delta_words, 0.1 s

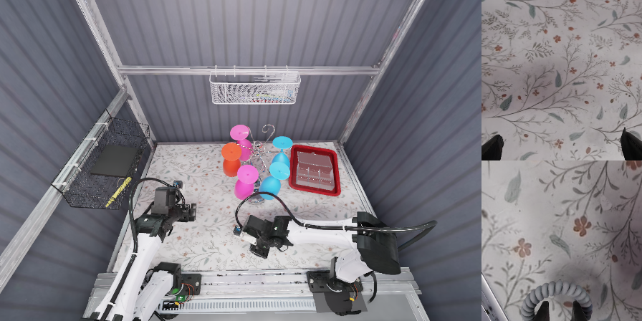R 58 834 246, -25 96 10, 36 0 93, 18. L -236 732 366, 5 78 62, 100 0 -8, 91. Camera 878, 0 77 64, 100 0 0

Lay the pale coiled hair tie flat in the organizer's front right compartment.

R right 33 up 29 away 1 tipaway 2 cw 4 tipleft 5 open 10 L right 0 tipaway 0 open 1
